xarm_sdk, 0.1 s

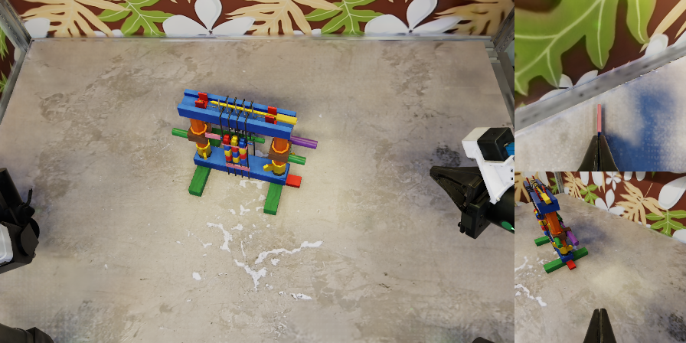R 277 -265 185, 69 60 -41, 66 -75 0, 0. L 276 510 15, 37 73 -58, 89 -45 0, 2. Camera -6 -5 720, 48 1 -88, 1 -100 -1
right.set_servo_cartesian([276.8, -265.0, 185.5, -179.8, -65.7, 41.0])
right.set_gripper_position(0)
left.set_servo_cartesian([275.9, 509.7, 15.5, -179.8, -54.6, 62.8])
left.set_gripper_position(15)

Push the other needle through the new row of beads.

right.set_servo_cartesian([276.7, -264.7, 185.5, -179.7, -65.7, 40.9])
left.set_servo_cartesian([276.1, 491.4, 53.6, -181.0, -55.7, 58.3])
left.set_gripper_position(0)
